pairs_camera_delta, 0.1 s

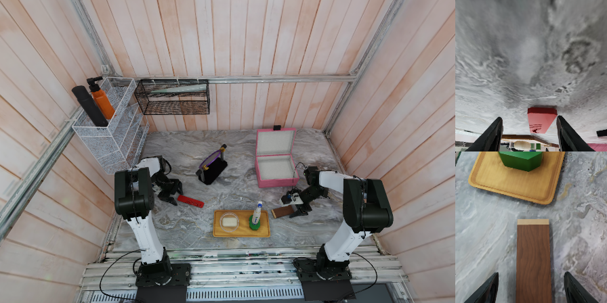R 276 263 897, -55 64 55, -26 -75 61, 68. L -239 226 945, 37 71 60, 31 -70 64, 57. Camera 895, -1 -63 -78

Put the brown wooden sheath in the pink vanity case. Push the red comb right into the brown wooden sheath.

R: position x=+0 y=+5 z=+10 rotation rx=+0.4 ry=-0.1 rz=-0.2 grip=+1 | L: position x=+3 y=-8 z=+8 rotation rx=+4.0 ry=-1.0 rz=+0.9 grip=-1
